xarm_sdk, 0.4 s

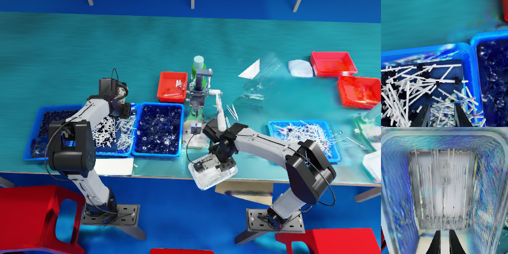R 192 -92 33, -3 12 -99, 88 48 4, 12. L 418 319 59, 48 -1 -88, -10 -99 -4, 29. Camera -165 14 904, 52 1 -85, 3 -100 1
right.set_servo_cartesian([191.6, -91.8, 33.1, 177.8, -6.9, 119.1])
right.set_gripper_position(108)
left.set_servo_cartesian([418.1, 318.7, 58.8, -177.2, -28.4, -7.3])
left.set_gripper_position(269)

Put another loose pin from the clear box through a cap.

right.set_servo_cartesian([179.2, -100.2, 7.3, 181.9, -5.5, 118.4])
right.set_gripper_position(103)
left.set_servo_cartesian([428.3, 195.7, 47.8, -179.8, -59.5, -10.2])
left.set_gripper_position(279)
